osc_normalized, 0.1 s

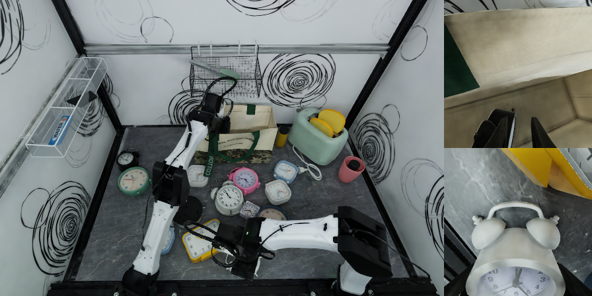R 95 -12 32, 0 1 -100, 93 -36 0, 85. L 601 52 148, 57 -36 -74, -27 -93 24, 28. Camera -126 74 886, 64 -1 -77, -1 -100 0

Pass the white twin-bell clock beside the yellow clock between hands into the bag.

[-0.006, -0.019, 0.045, -0.012, 0.003, 0.000, -0.50, 0.002, -0.009, 0.013, -0.071, 0.009, 0.013, 0.39]
